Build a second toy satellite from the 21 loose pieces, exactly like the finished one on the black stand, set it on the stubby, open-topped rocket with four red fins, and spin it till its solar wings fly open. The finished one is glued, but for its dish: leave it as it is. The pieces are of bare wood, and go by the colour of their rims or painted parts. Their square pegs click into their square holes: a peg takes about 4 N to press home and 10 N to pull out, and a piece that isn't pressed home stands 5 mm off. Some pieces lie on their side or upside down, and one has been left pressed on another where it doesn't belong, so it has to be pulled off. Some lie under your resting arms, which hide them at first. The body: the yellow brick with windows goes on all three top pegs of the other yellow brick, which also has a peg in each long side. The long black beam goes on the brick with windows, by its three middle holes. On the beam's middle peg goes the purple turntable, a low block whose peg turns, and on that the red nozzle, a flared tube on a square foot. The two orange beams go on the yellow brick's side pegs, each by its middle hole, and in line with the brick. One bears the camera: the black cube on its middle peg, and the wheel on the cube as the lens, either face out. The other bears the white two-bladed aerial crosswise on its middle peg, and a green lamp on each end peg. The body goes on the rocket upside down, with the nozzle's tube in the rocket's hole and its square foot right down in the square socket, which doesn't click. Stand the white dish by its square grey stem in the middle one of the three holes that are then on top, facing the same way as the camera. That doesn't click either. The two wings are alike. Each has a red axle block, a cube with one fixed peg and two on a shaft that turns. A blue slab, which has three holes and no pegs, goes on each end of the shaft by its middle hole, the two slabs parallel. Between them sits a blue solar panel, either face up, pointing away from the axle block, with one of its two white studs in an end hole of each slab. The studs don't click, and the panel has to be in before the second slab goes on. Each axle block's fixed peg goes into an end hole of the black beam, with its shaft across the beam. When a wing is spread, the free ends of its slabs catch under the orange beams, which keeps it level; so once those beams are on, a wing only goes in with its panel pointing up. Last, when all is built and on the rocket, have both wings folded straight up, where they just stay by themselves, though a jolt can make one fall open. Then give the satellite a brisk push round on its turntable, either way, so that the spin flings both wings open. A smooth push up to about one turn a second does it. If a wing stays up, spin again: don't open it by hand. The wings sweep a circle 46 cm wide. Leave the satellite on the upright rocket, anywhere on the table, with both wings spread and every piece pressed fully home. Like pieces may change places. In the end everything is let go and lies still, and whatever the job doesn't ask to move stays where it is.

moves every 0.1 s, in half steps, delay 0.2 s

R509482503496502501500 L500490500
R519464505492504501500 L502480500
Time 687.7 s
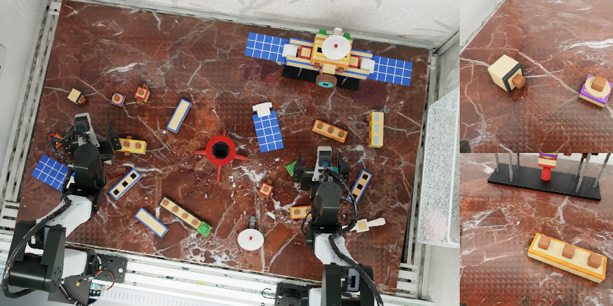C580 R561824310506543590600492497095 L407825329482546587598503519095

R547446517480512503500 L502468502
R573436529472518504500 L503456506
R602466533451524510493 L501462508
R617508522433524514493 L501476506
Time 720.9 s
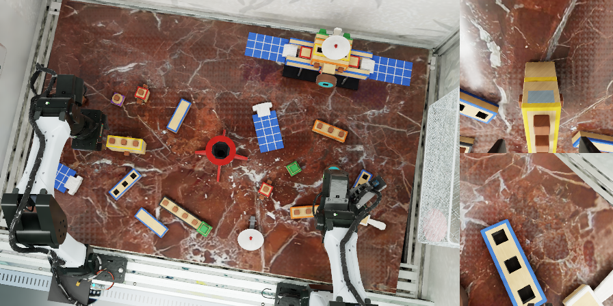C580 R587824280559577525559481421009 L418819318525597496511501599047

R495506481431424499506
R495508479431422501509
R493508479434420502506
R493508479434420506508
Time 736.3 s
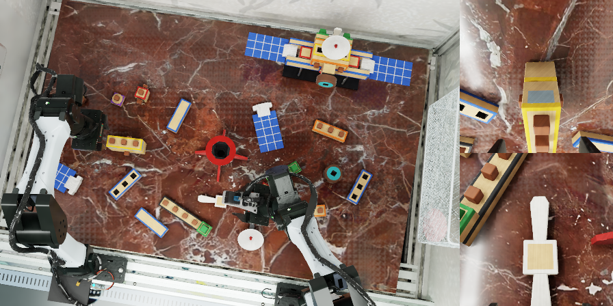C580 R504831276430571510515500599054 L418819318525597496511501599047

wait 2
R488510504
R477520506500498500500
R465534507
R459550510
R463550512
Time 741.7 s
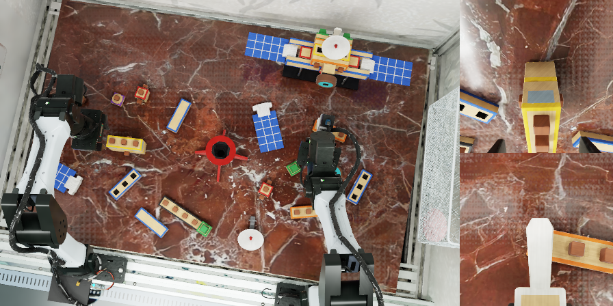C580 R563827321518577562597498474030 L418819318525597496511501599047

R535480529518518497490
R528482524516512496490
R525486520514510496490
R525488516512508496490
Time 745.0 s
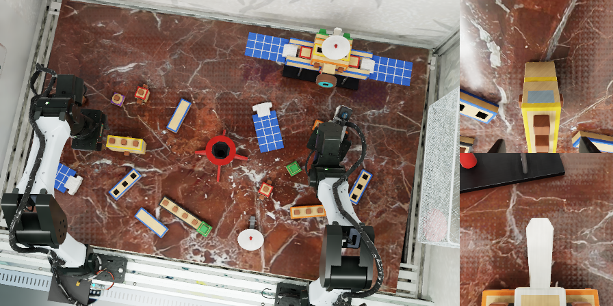C580 R572832329528570566592500461030 L418819318525597496511501599047

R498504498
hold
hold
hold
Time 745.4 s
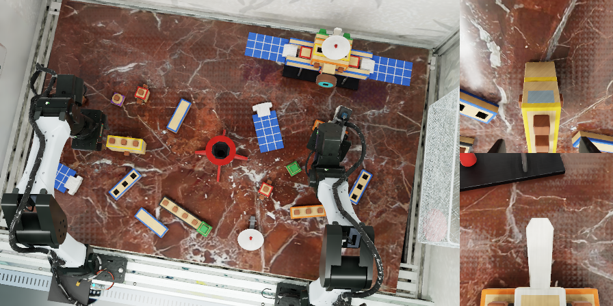C580 R572832329528570566592500461030 L418819318525597496511501599047

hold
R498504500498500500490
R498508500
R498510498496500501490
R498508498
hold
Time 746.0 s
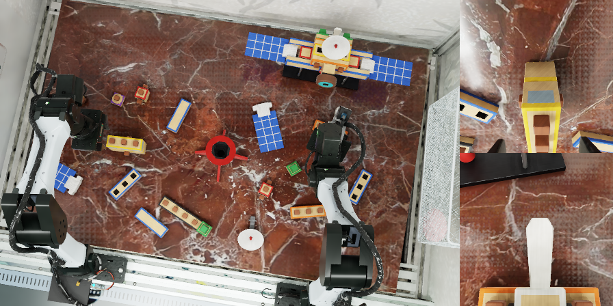C580 R572834329528571565592499462030 L418819318525597496511501599047

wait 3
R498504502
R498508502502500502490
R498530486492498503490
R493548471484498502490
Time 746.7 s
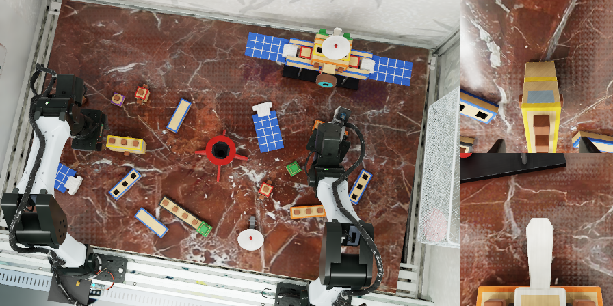C580 R572835328528572564592499462030 L418819318525597496511501599047

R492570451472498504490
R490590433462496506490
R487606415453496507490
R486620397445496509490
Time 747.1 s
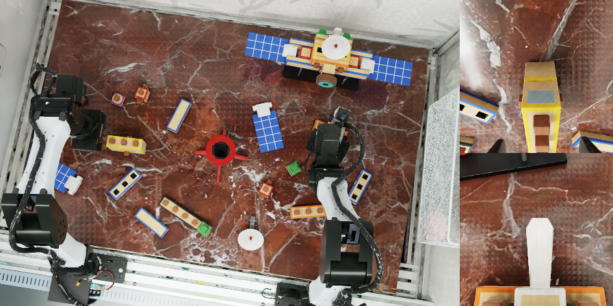C580 R572836328528571564592499462030 L418819318525597496511501599047

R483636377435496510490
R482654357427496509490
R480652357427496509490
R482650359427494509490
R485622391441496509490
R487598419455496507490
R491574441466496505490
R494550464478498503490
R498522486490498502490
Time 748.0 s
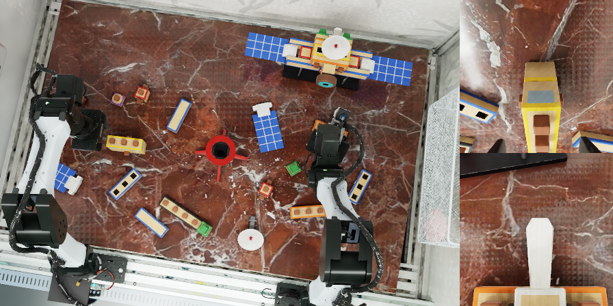C580 R572836329528571565592499461030 L418819318525597496511501599047

R501496504502500500490
R501496504
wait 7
R498500502500500500514
R498498502500500500506
R500498502500500500505
R501496504
R500496502
R500496502
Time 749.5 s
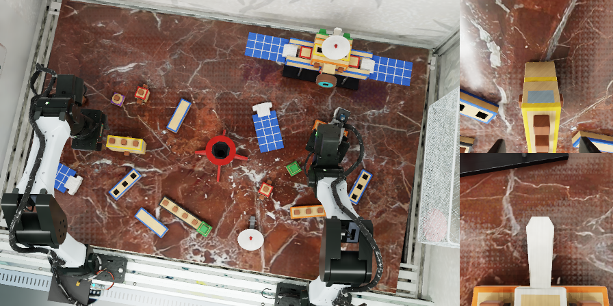C580 R571836328527571565592500462037 L418819318525597496511501599047

hold
R492498489498500500500
R484500474494498501500
R480488461494500501500
R476476449494500501500
R467456446490492500500
R466444449486486498500
R461454441470472492500
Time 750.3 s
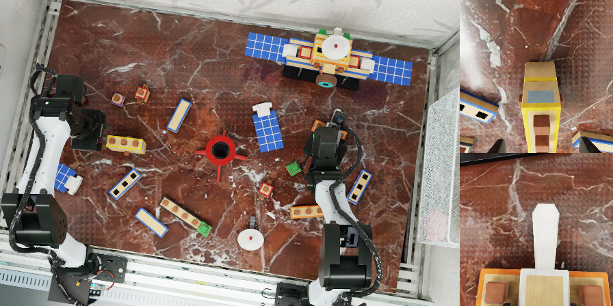C580 R568834325525573564593499464037 L418819318525597496511501599047

R453470434454460491500
R447490431440448489504
R443506422427440489500
R444508414424434490508
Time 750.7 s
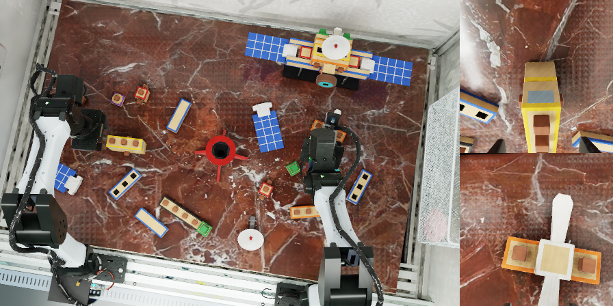C580 R562826320519580557597492479037 L418819318525597496511501599047

R445510407420432492506
R446514401418430496508
R446510399421430498505
R450510402428436503508
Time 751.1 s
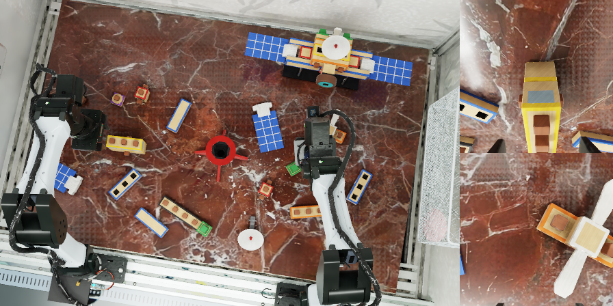C580 R555823315509593535598485513047 L418819318525597496511501599047

R455508408436444504505
R465518418448458504500
R471524430460470504500
R477526443470482505500
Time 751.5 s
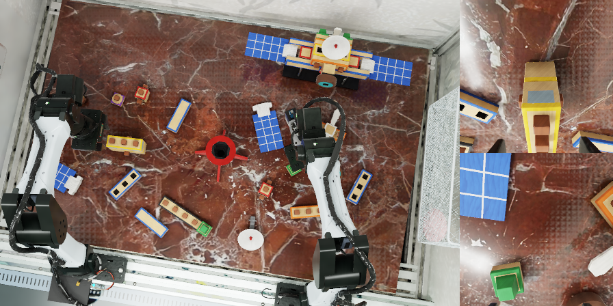C580 R548823308502599512590493542054 L418819318525597496511501599047

R481524456480490503500
R487518466484494502500
R491516467486496502500
R495516466486498502500
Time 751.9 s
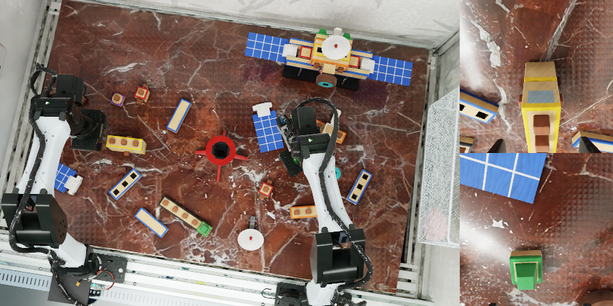C580 R546825305501600505587497549054 L418819318525597496511501599047

R495516466486498500500
R495516466486498500500
R495516468486498500500
R495512470488498500500
R499508480490498502500
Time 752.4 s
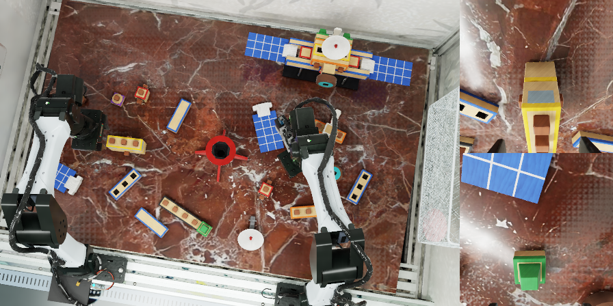C580 R545826304501600504587498549054 L418819318525597496511501599047

R500504486494500501500
R501502492
R501500496
hold
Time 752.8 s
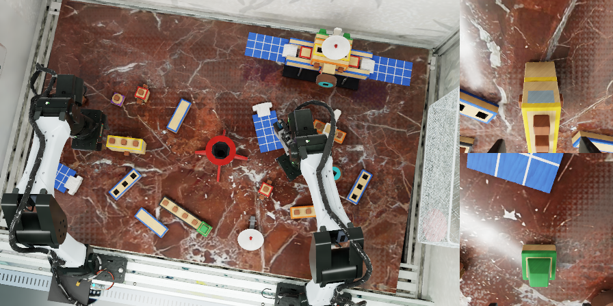C580 R545827301500600500587500550054 L418819318525597496511501599047

hold
R500498502
R501498504
hold
hold
hold
hold
R500498502
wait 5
R502512502
R505528503
R504548501
R502562502500502500500
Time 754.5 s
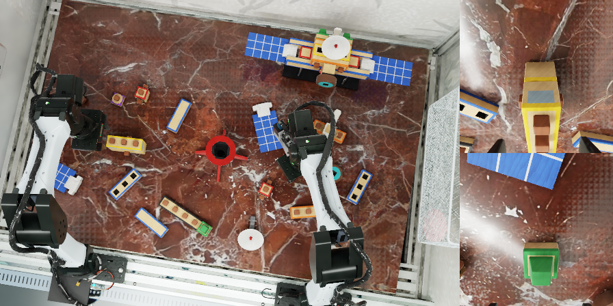C580 R545828300500600499587500550054 L418819318525597496511501599047

R503564506
R503560508
R502546510
R502536510
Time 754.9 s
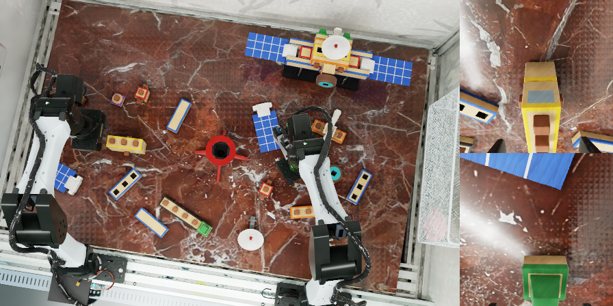C580 R545836299500600498587501550054 L418819318525597496511501599047

R503524508
R503518506
R502514502500502500494
R504512499498502500494
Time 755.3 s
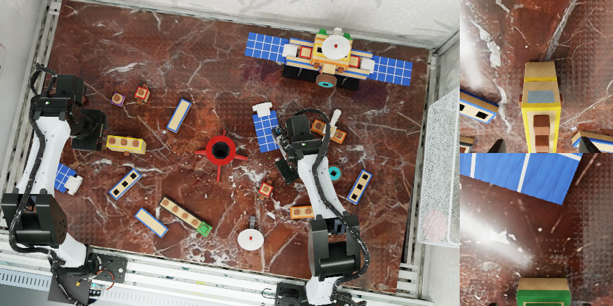C580 R545839301500600500587500550054 L418819318525597496511501599047

R504512497
R504512497
R504512497
R502508498
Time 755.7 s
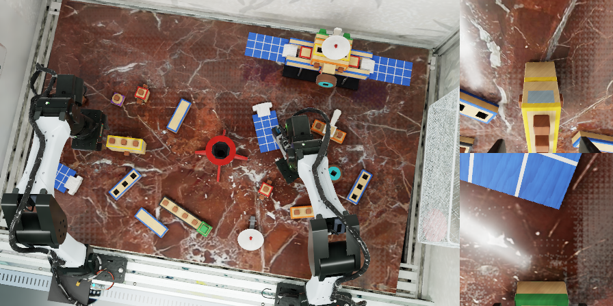C580 R545840301500600500587500550049 L418819318525597496511501599047

R500504498500500500492
R500500500500500500492
hold
hold
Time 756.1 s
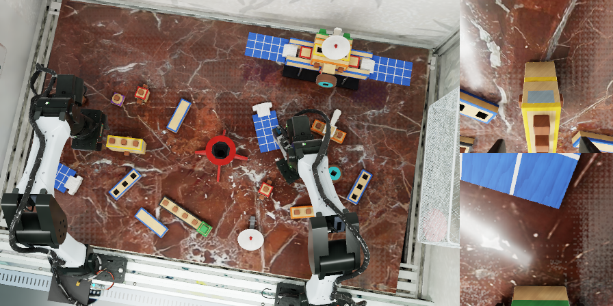C580 R545841300500600499587500549042 L418819318525597496511501599047

hold
hold
R500498500500500500460
R500498500500500500460
R500498500500500500471
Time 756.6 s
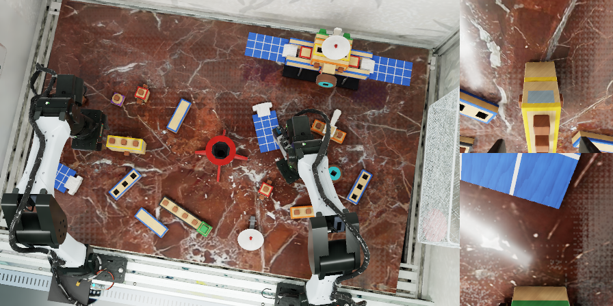C580 R545841300500600499587500549030 L418819318525597496511501599047

R500498500500500500471
R500498502500500500471
hold
hold
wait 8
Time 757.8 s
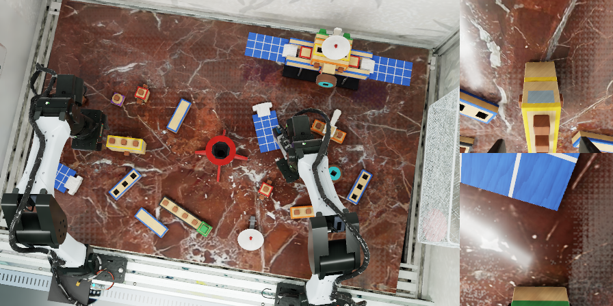C580 R545841301500600499587500549030 L418819318525597496511501599047

hold
R503468504502496500490
R504436510506494499490
R525426518502484500490
R548426521498476498490
R586434533495458497490
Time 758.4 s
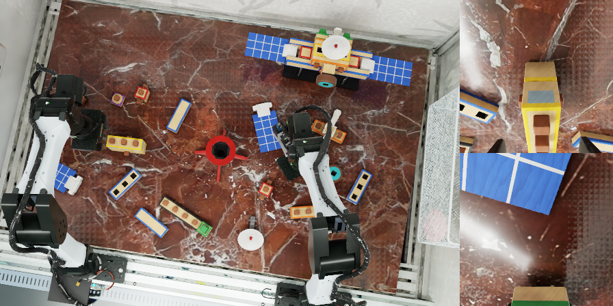C580 R546836304500600501586500551030 L418819318525597496511501599047

R609450540493442495490
R622472544489426494490
R624482545487416494490
R607490538487416496490
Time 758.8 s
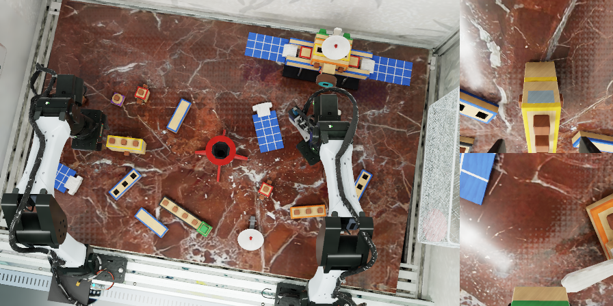C580 R562826315500600505576497565030 L418819318525597496511501599047

R592492530489420496490
R560504507488436498490
R537514492488452498490
R517520481488468500490
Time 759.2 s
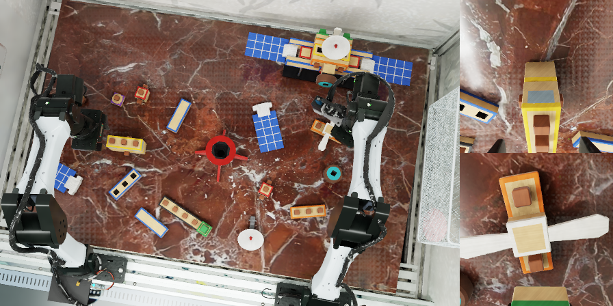C580 R580824326501600505551495586030 L418819318525597496511501599047

R507522481490480500490
R504516485492488499490
R500514486492492499490
R500514486492494499490
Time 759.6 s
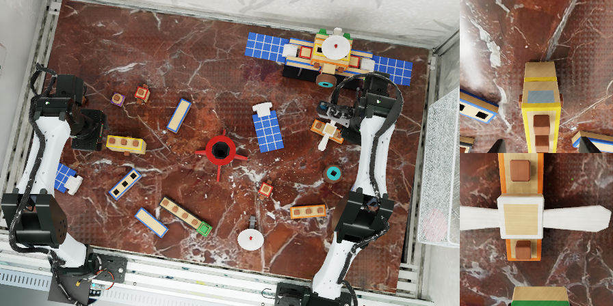C580 R583826325500600503541497591030 L418819318525597496511501599047

R500512486494496499490
R500510486494496499490
R500510486494496499490
R500508488494498499490
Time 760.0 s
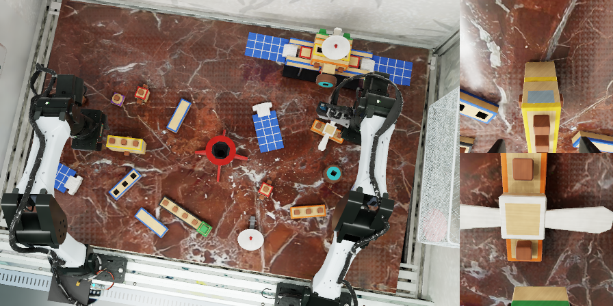C580 R583826325500600502540498592030 L418819318525597496511501599047

R501504492
R499504494
R499502494
R499502496
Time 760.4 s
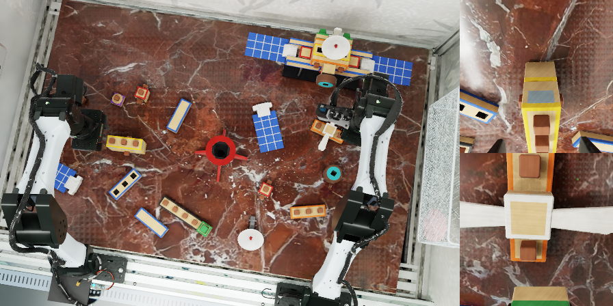C580 R583827324501600501539499592030 L418819318525597496511501599047

hold
hold
hold
hold
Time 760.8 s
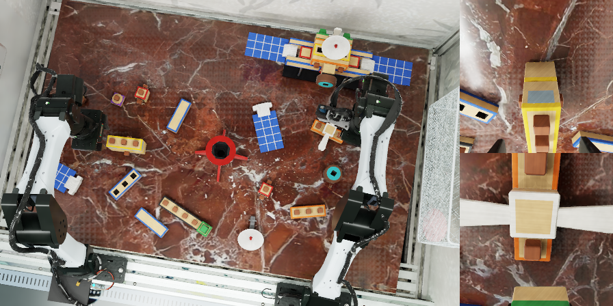C580 R583828323501600499539501592030 L418819318525597496511501599047

R498498502
R498498502
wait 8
R490504504
R479512505502504500490
R473520506502506500490
R467524507502508500490
R477518510504506499490
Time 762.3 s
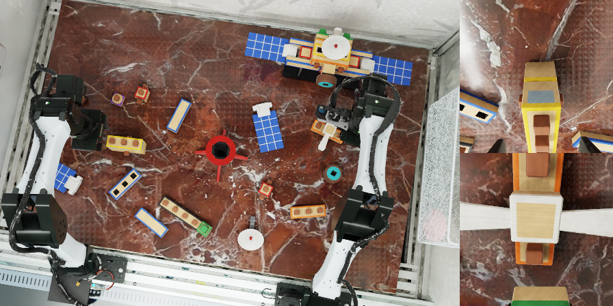C580 R581830323500600498540502592030 L418819318525597496511501599047

R487514510504506499490
R495510509504504499490
R497508507
R495508505
